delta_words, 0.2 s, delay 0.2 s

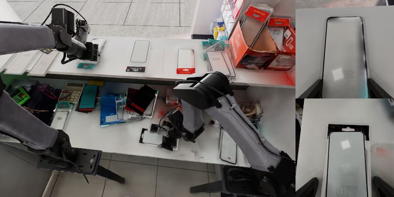R 32 780 256, -59 80 7, 14 2 99, 91. L -274 444 524, 6 79 61, 99 2 -12, 74. Camera 804, -4 84 54, 100 5 0

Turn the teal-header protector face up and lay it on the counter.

R left 5 down 8 away 5 tipaway 1 cw 1 tipleft 1 open 1 L close 5
